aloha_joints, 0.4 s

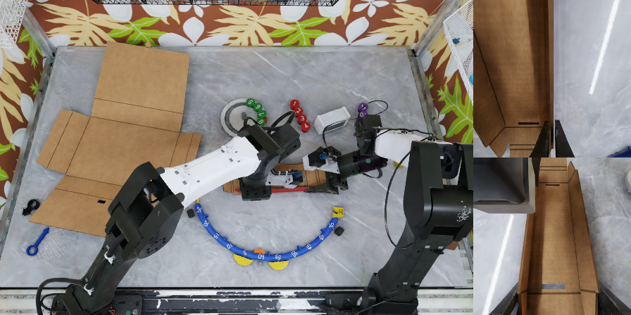R joints -3 115 63 -42 -50 -100, 318 -193 16, -3 77 -64, 100 6 2, 69. L joints -51 133 110 -67 0 35, 278 -46 29, -1 1 -100, -100 -5 1, 2. Camera -4 -2 854, 41 -1 -91, -1 -100 0
[-0.896, 2.328, 1.917, -1.167, -0.008, 0.620, 0.02, -0.057, 2.015, 1.094, -0.740, -0.876, -1.746, 0.74]

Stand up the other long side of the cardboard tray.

[-0.895, 2.333, 1.909, -1.156, -0.006, 0.609, 0.00, -0.050, 2.036, 1.070, -0.693, -0.859, -1.733, 0.68]
